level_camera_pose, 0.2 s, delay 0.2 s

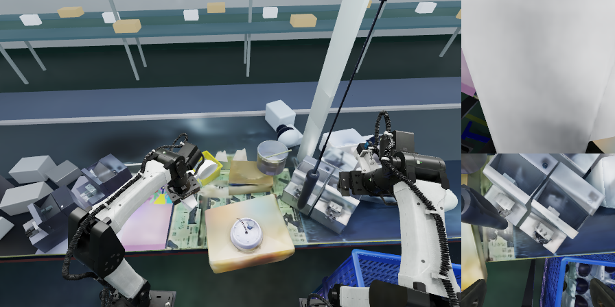R 369 544 385, 3 89 46, 100 -1 -4, 94. L -175 665 441, -4 98 22, 83 -9 55, 50. Camera 849, -1 71 70, 100 2 0
R592636346503589546600499496094 L456666360496598522583491555050

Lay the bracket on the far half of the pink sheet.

L437667372494598518521483596009
